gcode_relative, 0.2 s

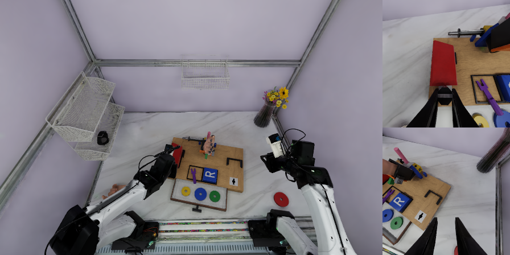R 253 -283 219, 68 22 -70, 31 -95 0, 30. L 279 156 117, 72 -19 -67, -24 -97 2, 24. Camera -119 71 883, 63 -2 -77, -2 -100 1

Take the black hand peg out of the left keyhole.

T1 G91 G1 X0.0 Y0.0 Z0.0 A0.0 B0.0 C0.0 S30.1
T2 G91 G1 X0.4 Y0.2 Z0.0 A0.1 B0.2 C-8.6 S0.0
